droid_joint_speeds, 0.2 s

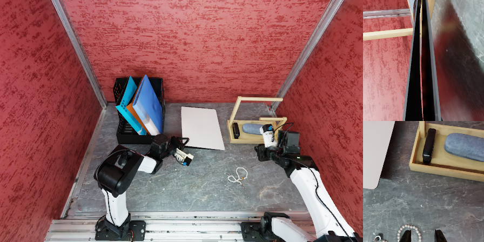R joints -4 61 51 -38 -10 -10, 306 -299 193, 67 11 -74, 17 -99 0, 23. L joints -26 108 41 50 23 99, 391 30 111, 60 -75 -26, -12 24 -96, 19. Camera -110 66 895, 63 -1 -78, 0 -100 2

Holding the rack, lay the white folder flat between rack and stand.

[-0.02, 0.00, -0.01, 0.01, -0.01, -0.01, 0.76, 0.02, 0.33, -0.05, 0.40, -0.01, 0.06, 1.00]
